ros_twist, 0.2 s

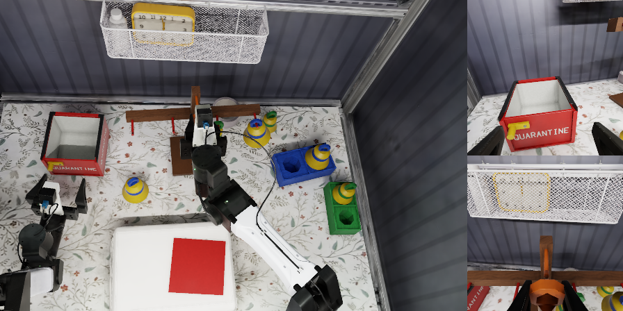R 491 -51 356, 99 8 -14, 8 -100 0, 32. L 415 289 159, 99 -13 0, -13 -99 -7, 92. Camera 2 -2 1205, 42 -13 -90, -6 -99 12

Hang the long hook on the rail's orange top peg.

right_twist: {linear: {x: 0.024, y: 0.008, z: -0.002}, angular: {x: -0.03, y: 0.03, z: 0.01}}
right_gripper: {position: 0.000}
left_twist: {linear: {x: 0.000, y: 0.000, z: 0.000}, angular: {x: 0.00, y: 0.00, z: 0.00}}
left_gripper: {position: 0.092}
